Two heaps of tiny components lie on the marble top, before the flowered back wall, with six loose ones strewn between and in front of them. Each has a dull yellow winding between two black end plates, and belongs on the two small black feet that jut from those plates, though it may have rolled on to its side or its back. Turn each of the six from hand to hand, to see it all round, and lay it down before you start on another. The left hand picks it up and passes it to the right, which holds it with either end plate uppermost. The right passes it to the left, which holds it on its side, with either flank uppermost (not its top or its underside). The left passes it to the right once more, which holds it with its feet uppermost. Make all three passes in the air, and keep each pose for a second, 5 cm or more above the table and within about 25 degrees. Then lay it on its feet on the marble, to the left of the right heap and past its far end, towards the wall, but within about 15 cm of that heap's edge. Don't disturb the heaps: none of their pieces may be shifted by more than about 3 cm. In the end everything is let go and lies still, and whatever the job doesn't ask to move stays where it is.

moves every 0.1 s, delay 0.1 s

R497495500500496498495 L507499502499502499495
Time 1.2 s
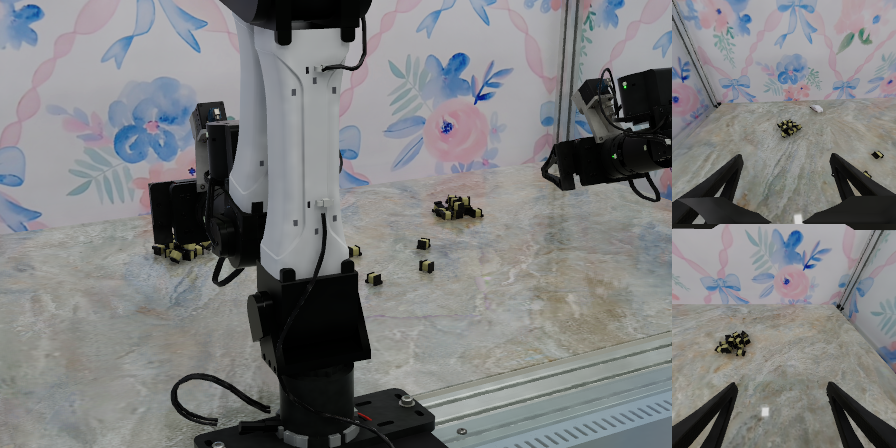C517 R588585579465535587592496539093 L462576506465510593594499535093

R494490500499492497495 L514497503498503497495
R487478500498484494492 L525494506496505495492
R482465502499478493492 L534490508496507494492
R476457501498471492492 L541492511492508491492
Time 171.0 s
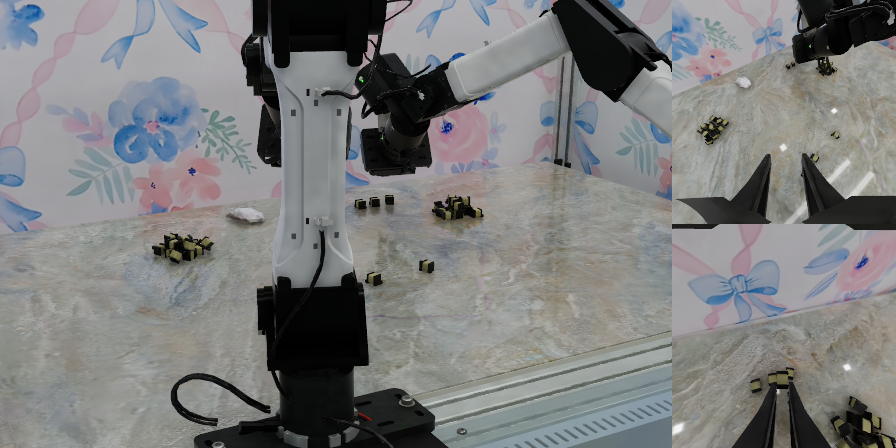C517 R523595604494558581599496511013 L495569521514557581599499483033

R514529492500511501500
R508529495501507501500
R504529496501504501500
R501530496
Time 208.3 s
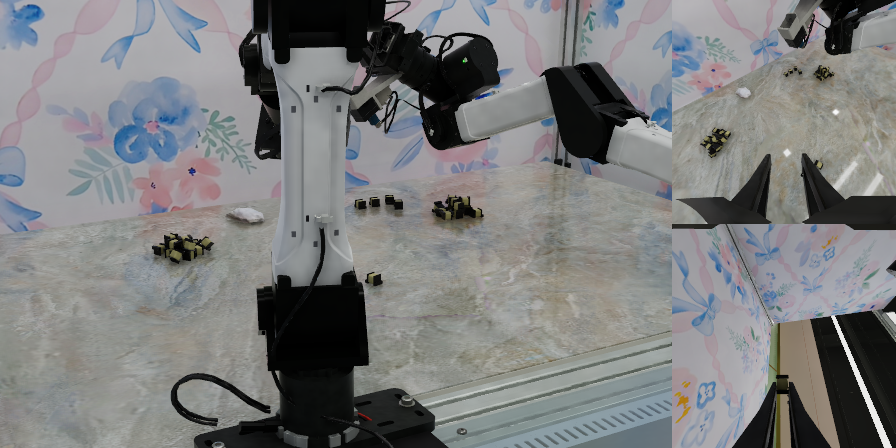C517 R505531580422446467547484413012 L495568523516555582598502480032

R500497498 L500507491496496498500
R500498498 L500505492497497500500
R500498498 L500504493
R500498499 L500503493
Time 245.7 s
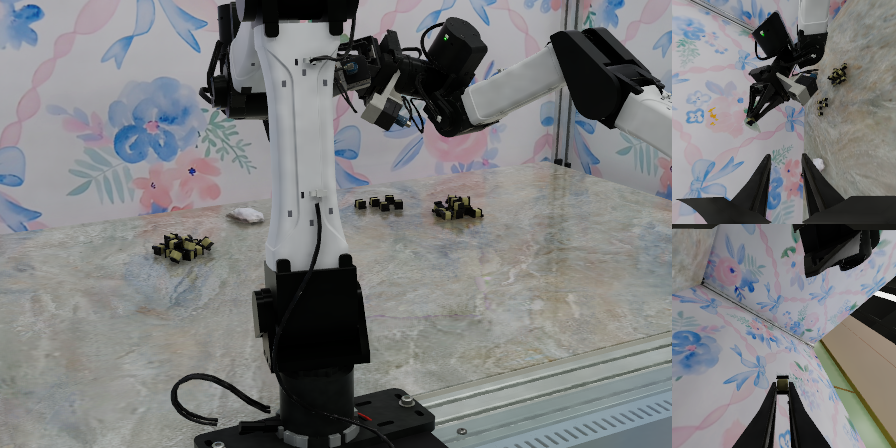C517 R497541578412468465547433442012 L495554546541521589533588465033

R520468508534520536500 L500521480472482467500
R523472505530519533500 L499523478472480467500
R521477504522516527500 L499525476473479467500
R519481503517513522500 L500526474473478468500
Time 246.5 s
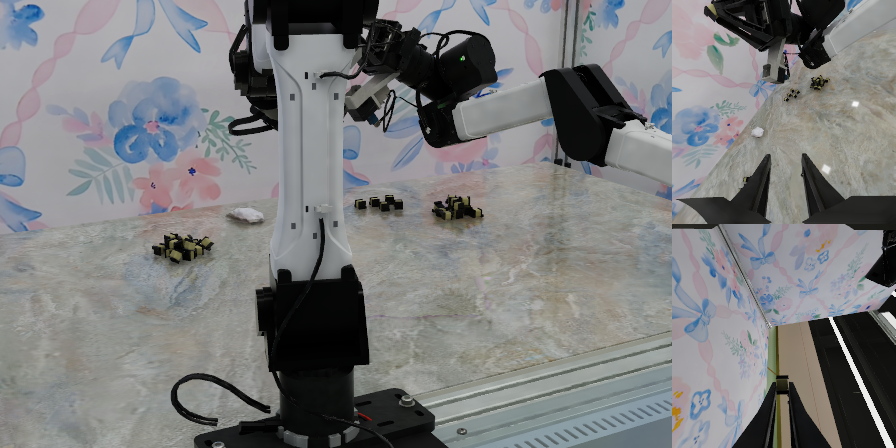C517 R503531578423448464550484415013 L496562532525543587585533459033

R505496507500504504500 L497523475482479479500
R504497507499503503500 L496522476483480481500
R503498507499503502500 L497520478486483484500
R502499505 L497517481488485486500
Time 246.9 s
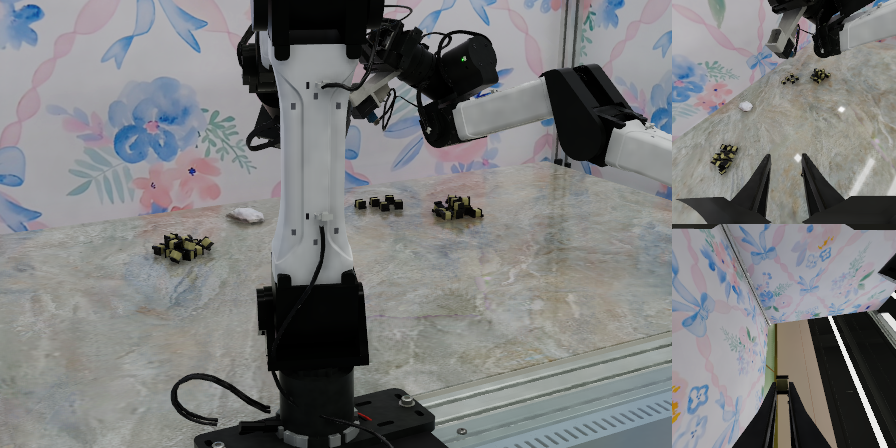C517 R504530579423446466549486414013 L496566525518552584595511472033

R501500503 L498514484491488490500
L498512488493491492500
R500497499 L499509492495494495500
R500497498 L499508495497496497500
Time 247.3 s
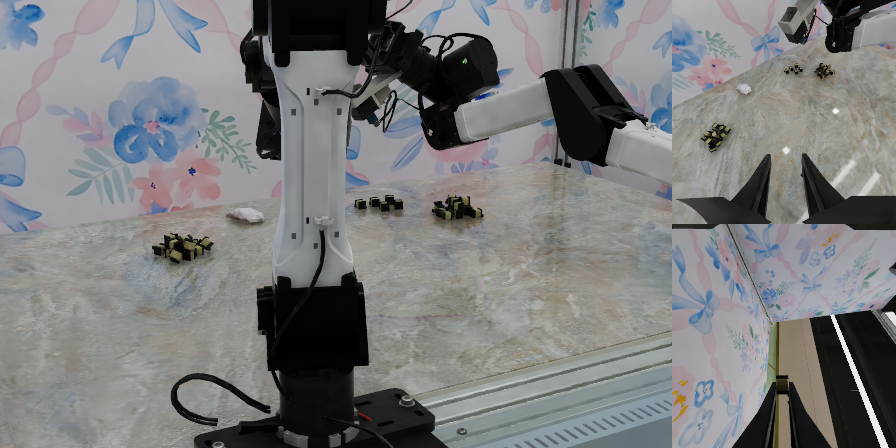C517 R504531580423445468547485413013 L495568522515556581598501481033

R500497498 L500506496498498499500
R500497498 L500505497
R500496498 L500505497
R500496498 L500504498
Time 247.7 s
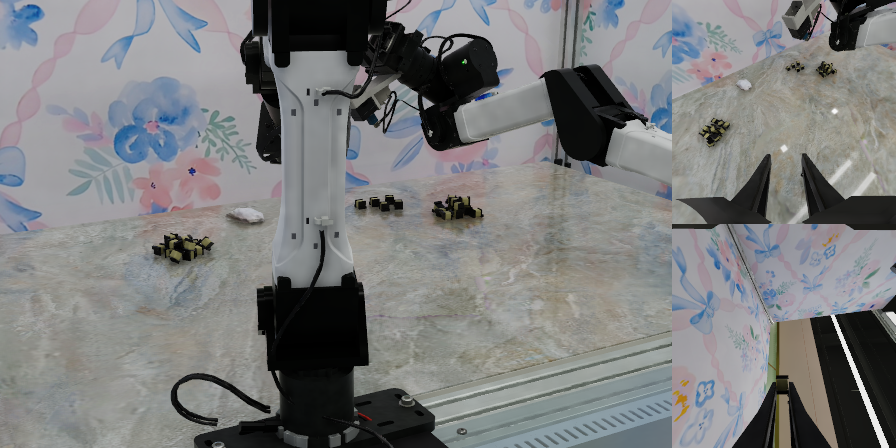C517 R504531580423445468547484413013 L495569521514557581598500482033

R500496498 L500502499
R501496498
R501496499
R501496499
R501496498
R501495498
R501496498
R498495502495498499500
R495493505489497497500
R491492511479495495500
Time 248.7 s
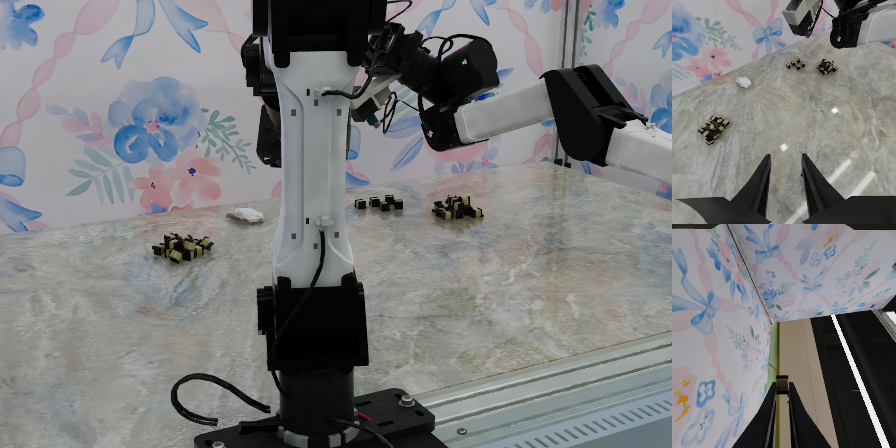C517 R504532580423445468548482414013 L495570521514558580599500483033

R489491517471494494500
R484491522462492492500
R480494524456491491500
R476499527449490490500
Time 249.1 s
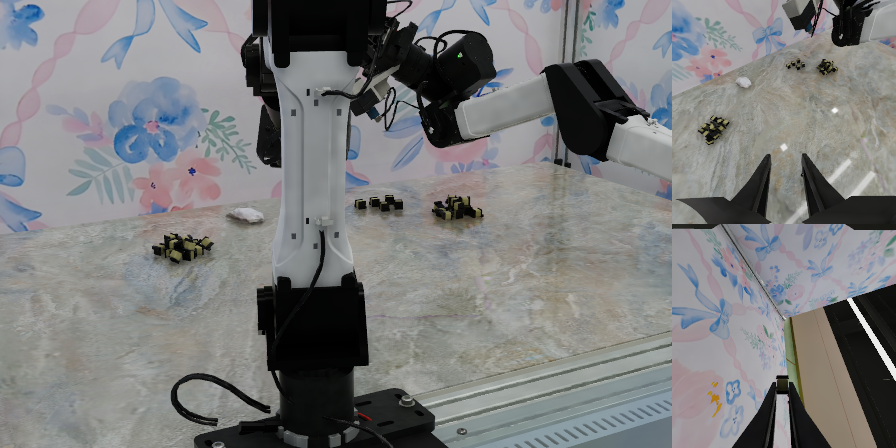C517 R501530586420443481549455426013 L495570521514558580599500483033

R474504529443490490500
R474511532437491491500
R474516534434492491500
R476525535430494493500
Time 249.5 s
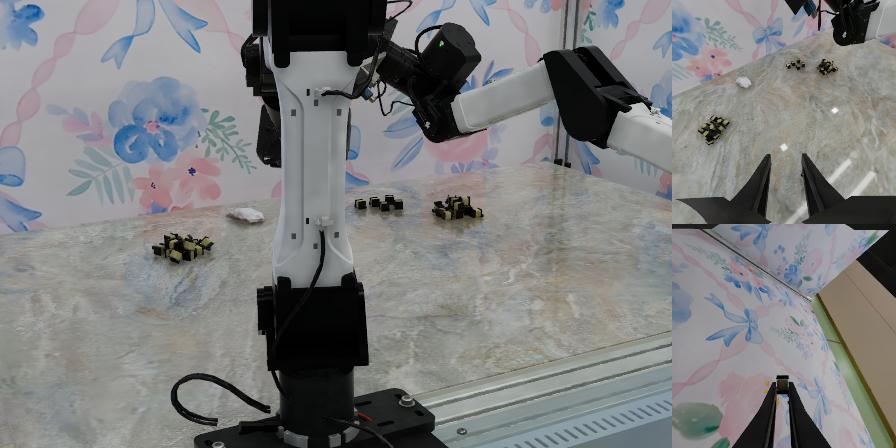C517 R494534594414448506547418466013 L495570521514558580599500483033

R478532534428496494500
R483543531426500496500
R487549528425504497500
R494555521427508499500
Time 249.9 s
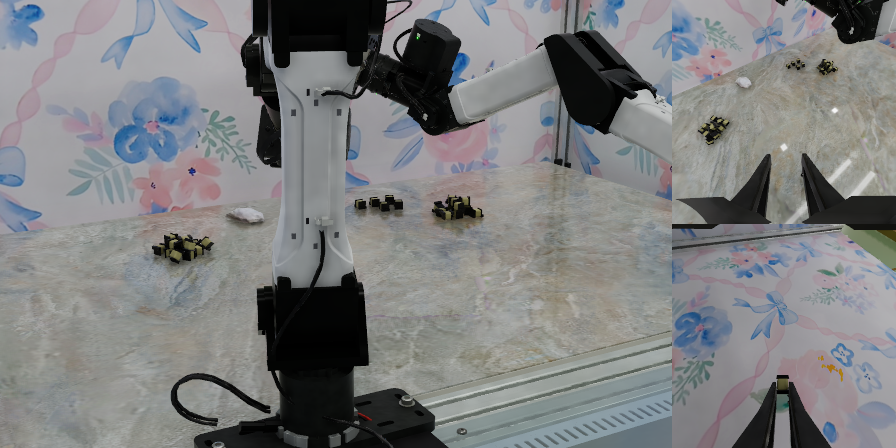C517 R489545603412470536541413527012 L495570521514558580599500483033

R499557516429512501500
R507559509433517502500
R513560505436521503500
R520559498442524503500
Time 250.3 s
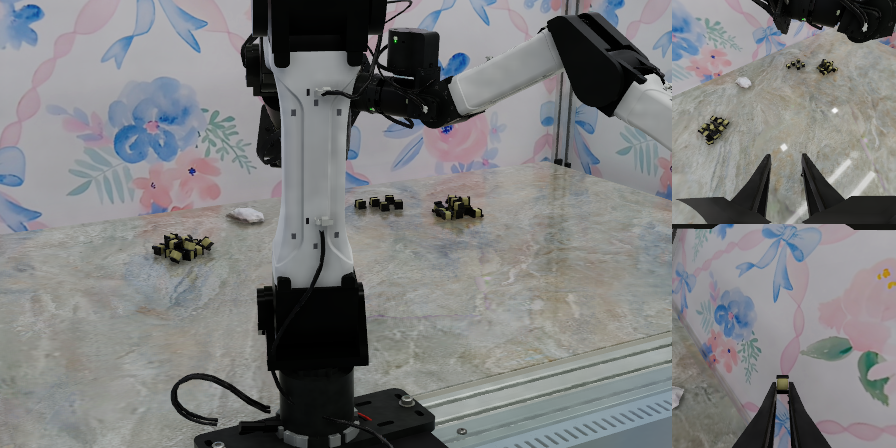C517 R490563606420505559547445569012 L495570521514558581599500483033

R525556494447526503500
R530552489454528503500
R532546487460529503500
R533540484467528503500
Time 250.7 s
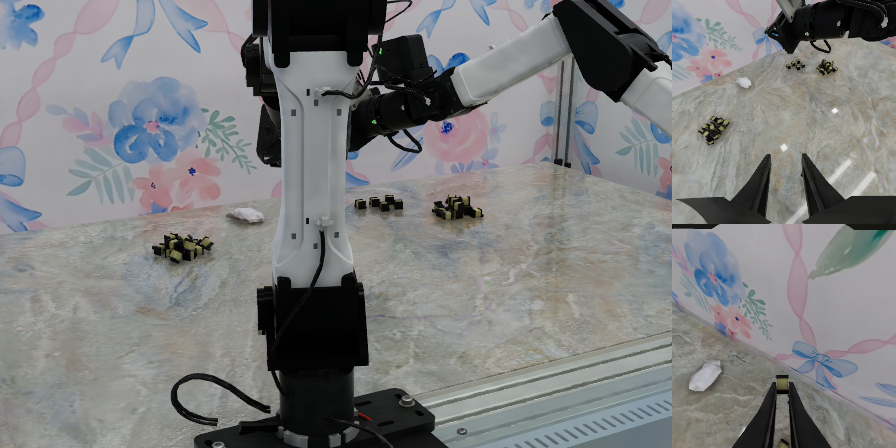C517 R499580604439537570567478571013 L495569521514557581599500483033

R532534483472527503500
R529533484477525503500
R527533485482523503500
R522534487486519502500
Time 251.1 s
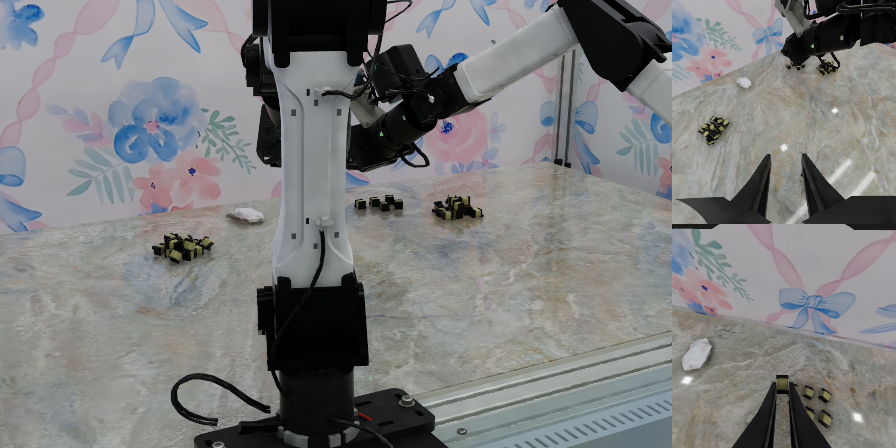C517 R508590600456554572582491557013 L495569521514557581599500483033

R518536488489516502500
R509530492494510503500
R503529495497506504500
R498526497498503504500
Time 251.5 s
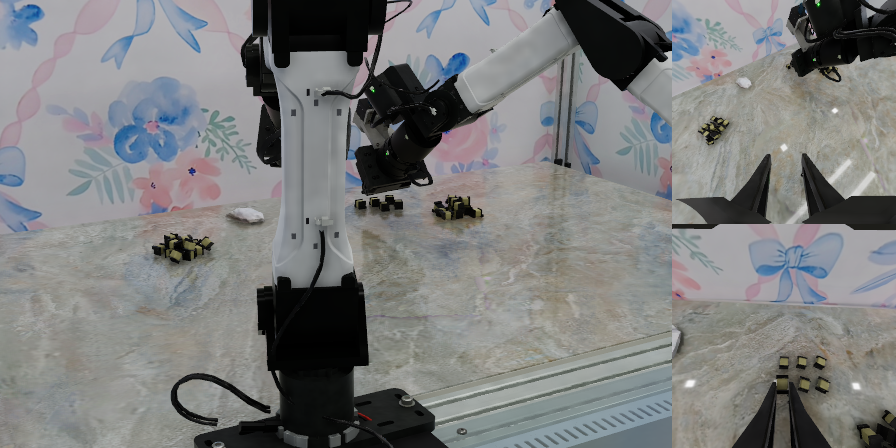C517 R515599597468561572589494545013 L495569521514557581599500483033

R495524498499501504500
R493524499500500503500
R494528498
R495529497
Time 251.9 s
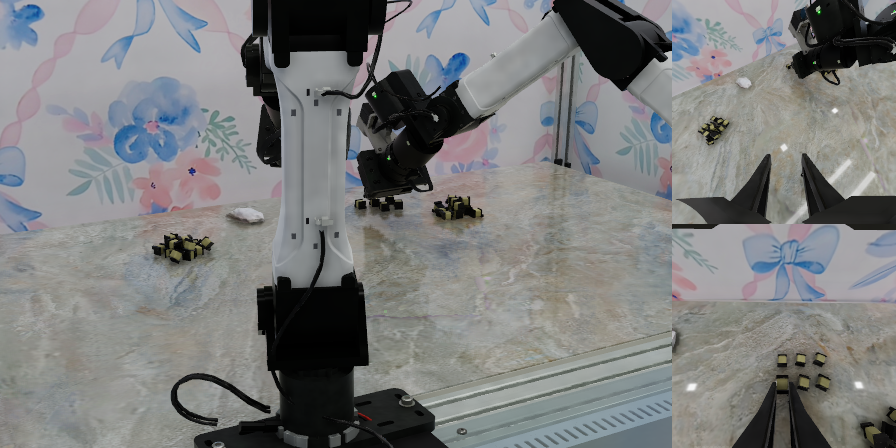C517 R515600597467560573590496543013 L495569521514557581599500483033

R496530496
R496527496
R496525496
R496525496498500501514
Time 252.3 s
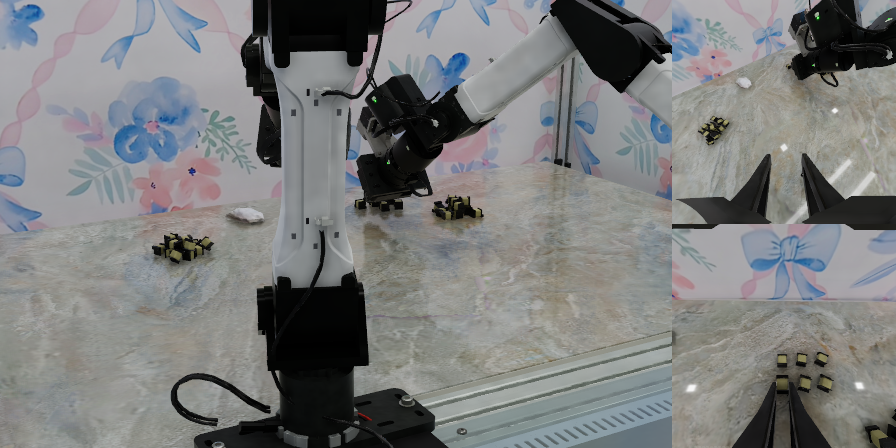C517 R515601597467560573590496543013 L495569521514557581599500483033

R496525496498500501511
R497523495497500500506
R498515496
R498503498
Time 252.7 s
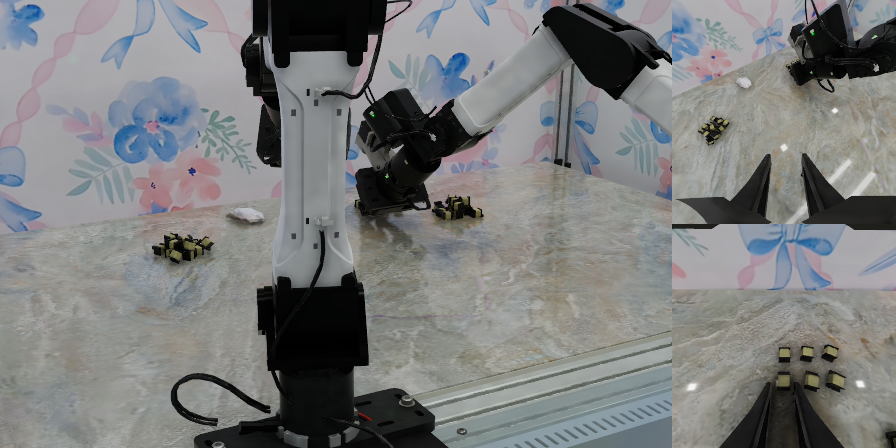C517 R514607596468560573590497543023 L495569521514557581599500483033

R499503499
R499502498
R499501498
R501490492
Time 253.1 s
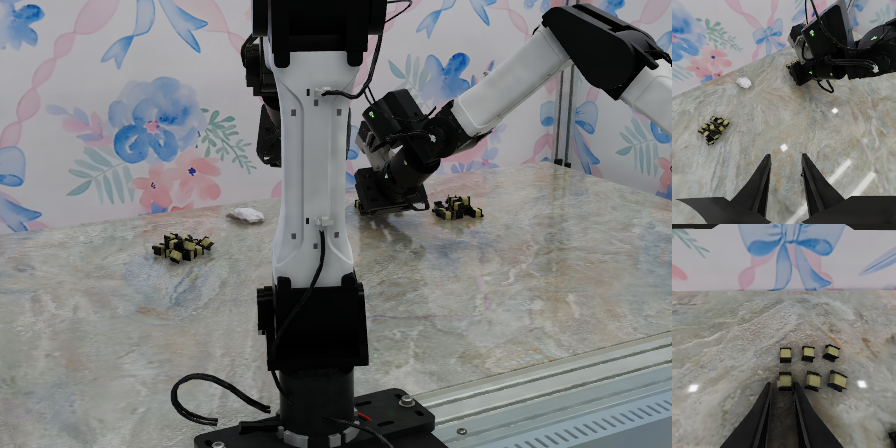C517 R514607596468560573591498542023 L495569521514557581599500483033

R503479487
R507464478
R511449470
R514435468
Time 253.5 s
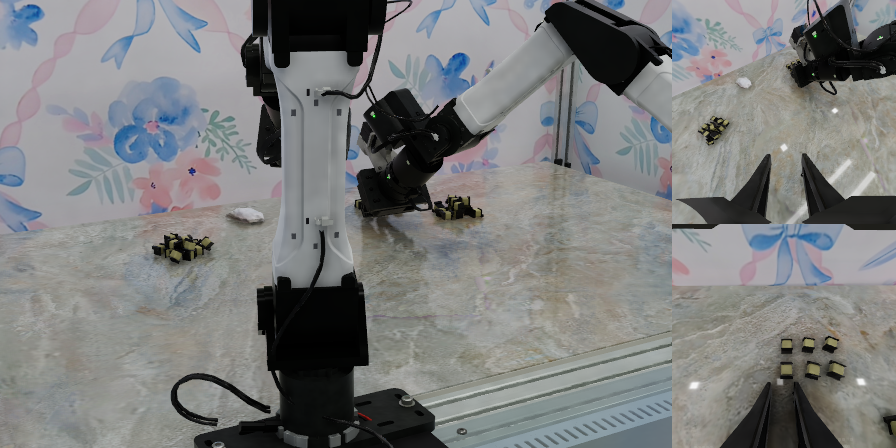C517 R516606590469564570590496543023 L495569521514557581599500483033

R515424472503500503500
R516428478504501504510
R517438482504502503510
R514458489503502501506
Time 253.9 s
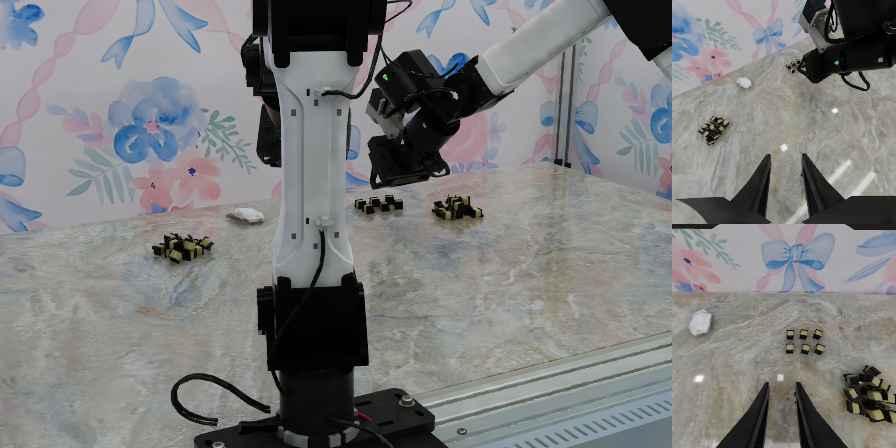C517 R519589582466562571589498545032 L495569521514557581599500483033

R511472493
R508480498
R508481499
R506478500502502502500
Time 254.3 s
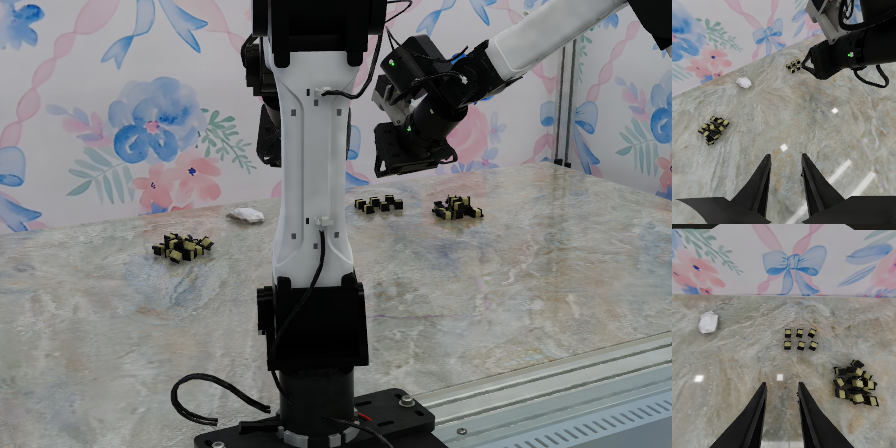C517 R520587580467563570589497545032 L495569521514557581599500483033

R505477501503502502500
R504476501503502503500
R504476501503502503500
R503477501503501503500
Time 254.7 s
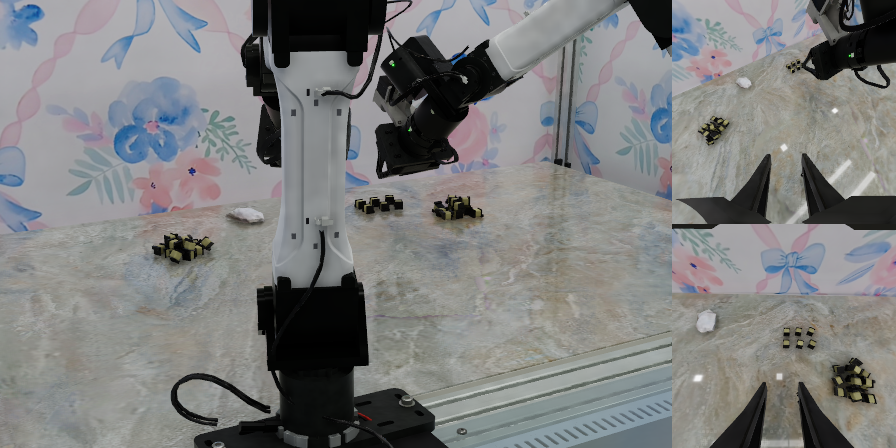C517 R521586580468563571590497544032 L495569521514557581599500483033

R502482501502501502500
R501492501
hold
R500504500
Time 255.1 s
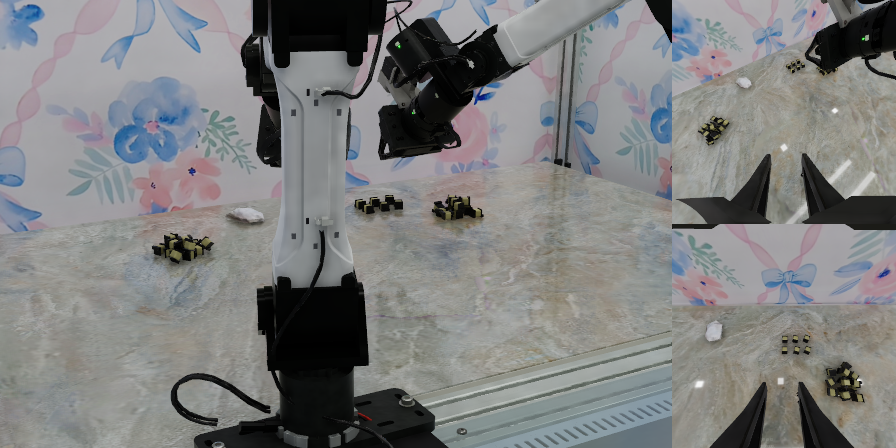C517 R522581580467560573590498543032 L495569521514557581599500483033

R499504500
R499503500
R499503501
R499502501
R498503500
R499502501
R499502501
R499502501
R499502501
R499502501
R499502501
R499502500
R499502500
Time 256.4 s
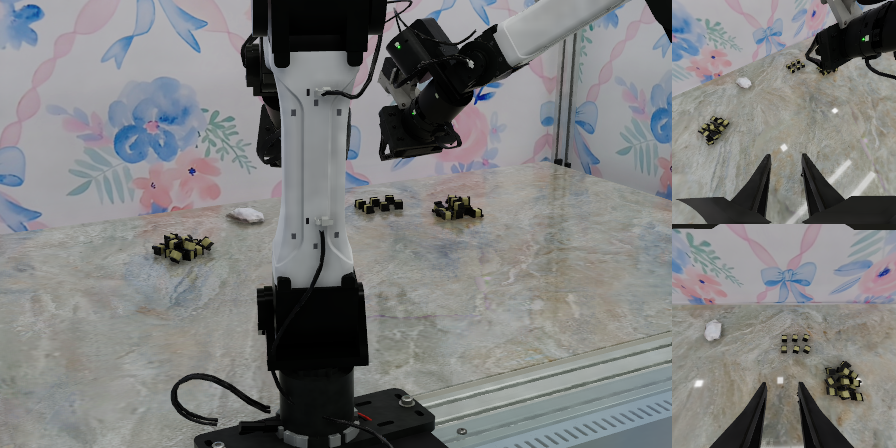C517 R522581580467561572590498543032 L495569521514557581598500483033

R499503500
hold
hold
hold
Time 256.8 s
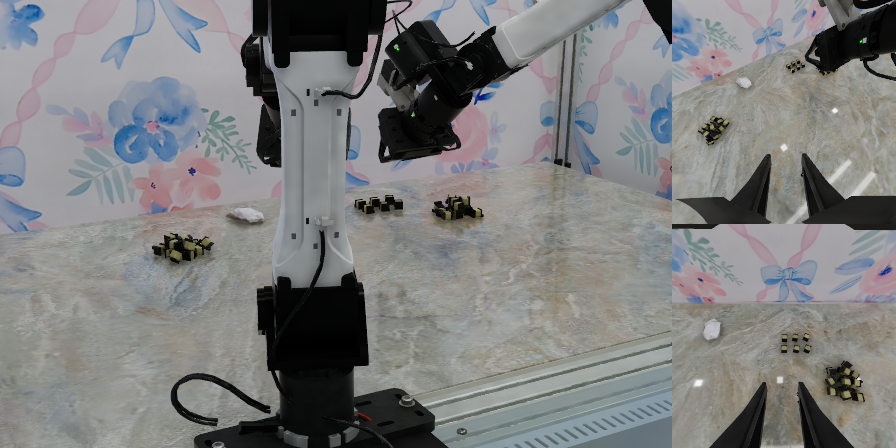C517 R522582580467561572590497543032 L495569521514557581598500483033

hold
hold
hold
hold
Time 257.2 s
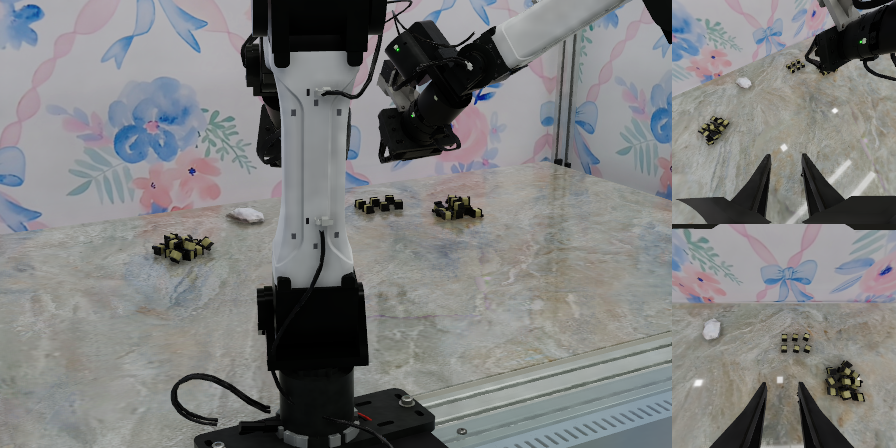C517 R522582580467561572590497543032 L495569521514557581598500483033

done
